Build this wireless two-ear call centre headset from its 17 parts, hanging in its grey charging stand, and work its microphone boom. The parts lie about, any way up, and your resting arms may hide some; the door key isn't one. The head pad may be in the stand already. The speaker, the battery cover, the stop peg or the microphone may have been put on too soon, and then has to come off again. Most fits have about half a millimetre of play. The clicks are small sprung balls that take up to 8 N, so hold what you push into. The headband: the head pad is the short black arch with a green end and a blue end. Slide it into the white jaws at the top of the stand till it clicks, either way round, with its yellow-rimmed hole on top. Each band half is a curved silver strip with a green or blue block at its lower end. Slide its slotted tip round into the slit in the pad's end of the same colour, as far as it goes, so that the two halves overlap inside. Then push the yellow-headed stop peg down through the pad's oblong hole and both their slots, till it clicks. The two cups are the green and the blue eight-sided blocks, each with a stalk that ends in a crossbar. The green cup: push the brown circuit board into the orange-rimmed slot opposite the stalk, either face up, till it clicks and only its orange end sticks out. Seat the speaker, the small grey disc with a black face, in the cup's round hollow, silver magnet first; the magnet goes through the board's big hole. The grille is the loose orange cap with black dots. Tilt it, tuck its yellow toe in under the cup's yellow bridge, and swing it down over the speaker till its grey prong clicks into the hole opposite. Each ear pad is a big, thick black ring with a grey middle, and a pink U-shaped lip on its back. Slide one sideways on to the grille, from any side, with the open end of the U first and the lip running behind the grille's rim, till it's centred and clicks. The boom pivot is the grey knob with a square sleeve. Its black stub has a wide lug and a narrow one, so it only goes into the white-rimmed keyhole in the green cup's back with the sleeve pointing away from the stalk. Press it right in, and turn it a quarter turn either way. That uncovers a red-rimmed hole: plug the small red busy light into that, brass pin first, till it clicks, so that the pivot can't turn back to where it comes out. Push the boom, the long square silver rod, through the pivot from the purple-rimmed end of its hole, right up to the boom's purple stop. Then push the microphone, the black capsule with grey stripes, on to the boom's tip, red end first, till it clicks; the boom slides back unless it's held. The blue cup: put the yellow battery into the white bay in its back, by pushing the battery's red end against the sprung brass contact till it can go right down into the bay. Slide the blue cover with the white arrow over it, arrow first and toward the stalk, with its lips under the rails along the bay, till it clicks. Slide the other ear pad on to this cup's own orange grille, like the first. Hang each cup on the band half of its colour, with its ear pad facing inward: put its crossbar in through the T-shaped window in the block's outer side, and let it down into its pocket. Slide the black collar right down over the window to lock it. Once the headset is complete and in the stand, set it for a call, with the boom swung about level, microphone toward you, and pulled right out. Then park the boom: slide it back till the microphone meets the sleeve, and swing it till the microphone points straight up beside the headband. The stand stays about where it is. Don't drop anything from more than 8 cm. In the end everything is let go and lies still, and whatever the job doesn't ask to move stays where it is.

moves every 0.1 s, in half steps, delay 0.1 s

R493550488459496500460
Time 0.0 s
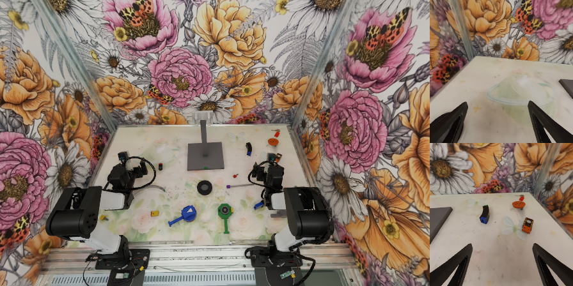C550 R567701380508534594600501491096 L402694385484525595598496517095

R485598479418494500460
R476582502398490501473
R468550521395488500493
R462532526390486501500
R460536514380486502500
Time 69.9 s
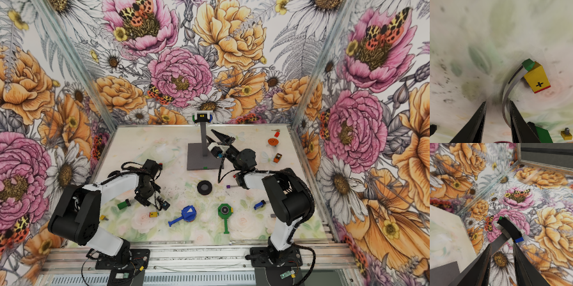C550 R500648388428466560562430535035 L428719341497600503447501415037

L494510487
L494510487
L493510485
L493510488
L495506491
L497502497
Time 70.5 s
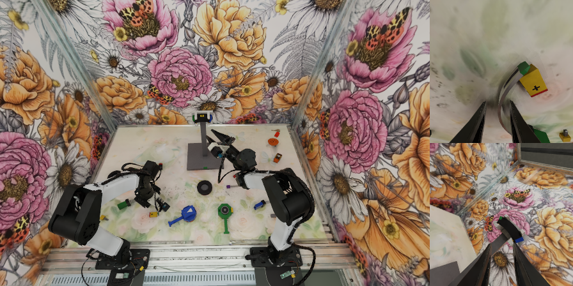C550 R500648388428466560562430535035 L427720339497600502447500415037

hold
L499500498500498500462
L499500498500498500462
L500500500500500500484
L500500500500500500495
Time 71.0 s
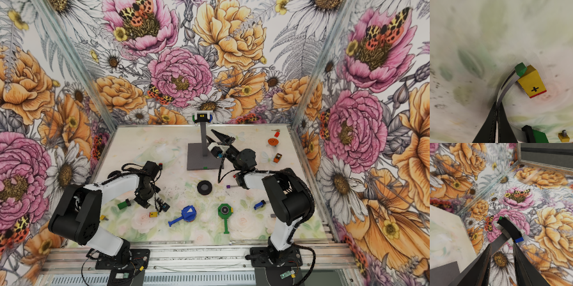C550 R500648388428466560562430535035 L427720339496600502448499415005

L500500500500500500495
L500500500500500500495
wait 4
L493468503504494505495
L485438507506486511495
L497402544532472508495
L510374582558460505495
L525370604577450494495
L533376610585444488495
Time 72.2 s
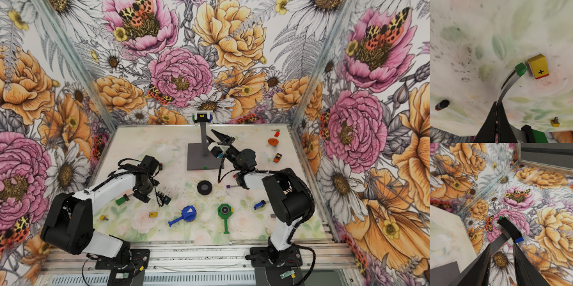C550 R500648388428466560562430535035 L430706347495598521461517410005

L535380616589440477495
L538374621594438470495
L538366623597438458495
L538360621596440450495
L533360614596442443495
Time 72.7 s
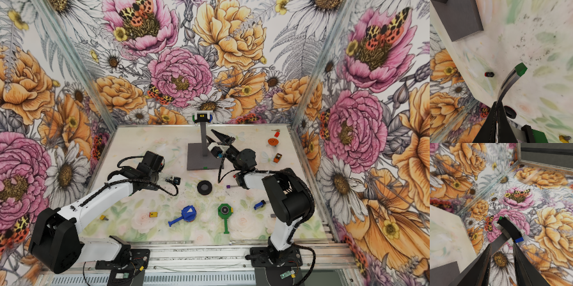C550 R500648388428466560562430535035 L439690364496578562494562422005

L531358609593446437495
L531354601593448430495
L529350600593450424495
L528352595591454419495
L526360589586458415495
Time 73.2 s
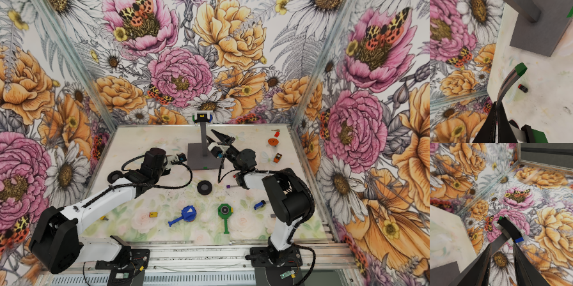C550 R500648388428466560562430535035 L447674380497545589537583459005

L523362582583462412495
L520358576582464408495
L519362575579468410495
L518360573576472413495
L523372564566476426495
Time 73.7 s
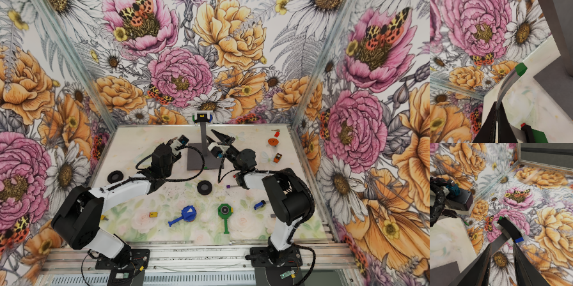C550 R500648388428466560562430535035 L453665396492515599574568495005

L529390549556480439495
L538414528541488459495
L543436514529494472495
L522444505522494480495
L505444503520492484495
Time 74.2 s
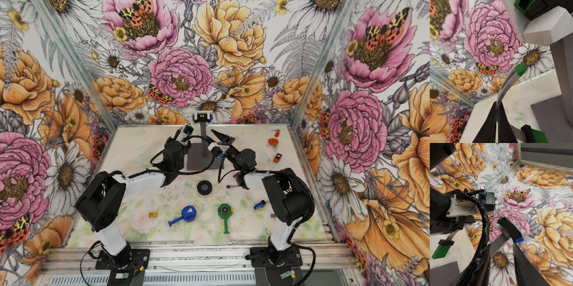C550 R500648388428466560562430535035 L463660402491503600584553506005

L493444503520492484495
L493444503519492485495
L493446503519492485495
L494446505519492485495
L494452502517494486495
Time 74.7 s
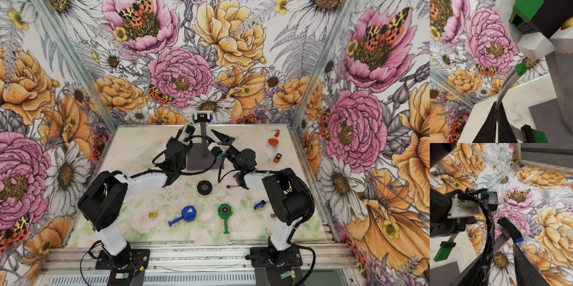C550 R500648388428466560562430535035 L463657402489499599586551510005

L496468501512496490495
L497484500506498495495
L500494500
hold
hold
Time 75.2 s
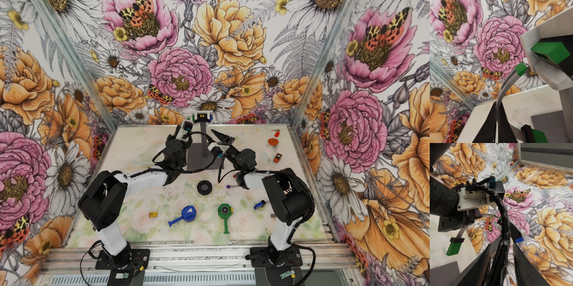C550 R500648388428466560562430535035 L462652402487494599588546515005

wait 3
L501504502
hold
L503506500496502498495
L507510499493502495495
L509510498494502492495
L509510498494500492495
L509508495495500494495
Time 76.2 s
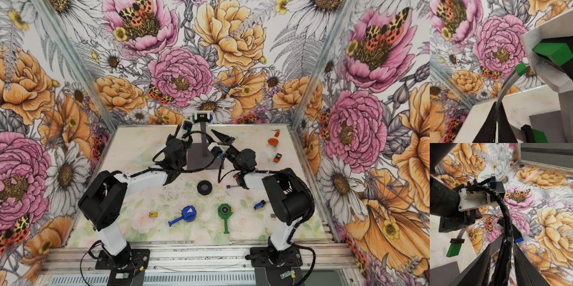C550 R500648388428466560562429535035 L463653403487496599589543514005

L512504496
L507506497
L503506497
L499508498
L499508498
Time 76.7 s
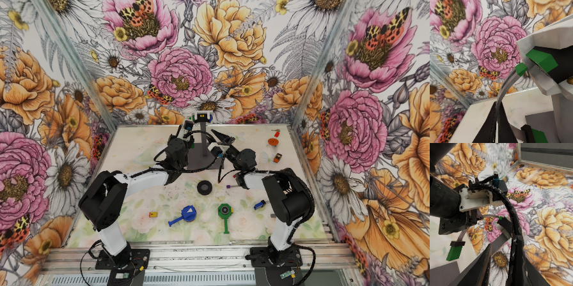C550 R500648388428466560562429535035 L464652402487497599590541513005

L499508498
L499508498
L500506500
L500504500
hold
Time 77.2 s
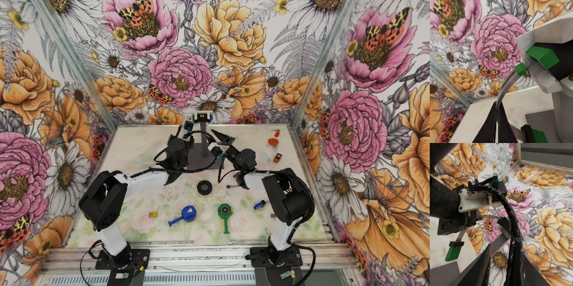C550 R500648388428466560562429535035 L464653402487498599590542513005

hold
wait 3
L502500499498502501495
L503502497
L504502499497502500495
L506498498
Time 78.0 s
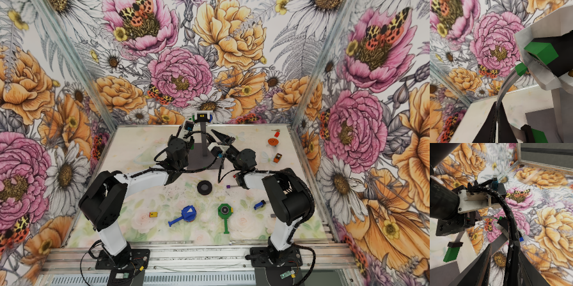C550 R500648388428466560562429535035 L464654402487499599590543512005

L506494498
L506490498
L503490497
L502490499
L499492498
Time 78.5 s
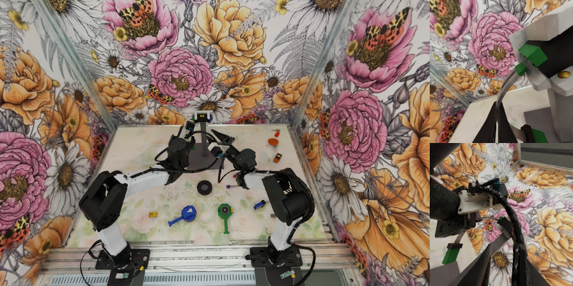C550 R500648388428466560562429535035 L466654402488500599590543511005

L499492498
L499492498
L499492498
L499492498
L499492498
L499492498
L499494498
L499494498
L499494498
L499494498
L499494498
L499494498
L499494498
L499494498
L499496498
L499496498
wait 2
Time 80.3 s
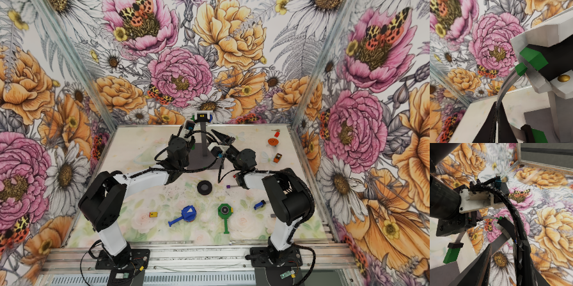C550 R500648388428466560562429535035 L465653402488500599590542511005

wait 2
L503500500499502498495
L506498501497504500495
L506498501
L507496499
L507498499
L508500501
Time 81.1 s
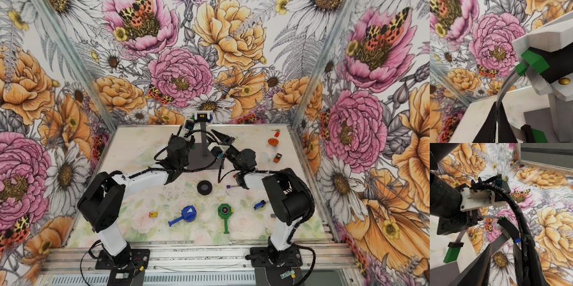C550 R500648388428466560562429535035 L466652402488501599590542511005

L510500502
L510498502500502503495
L510498502499502506495
L510500502499502511495
L510498502499502511495
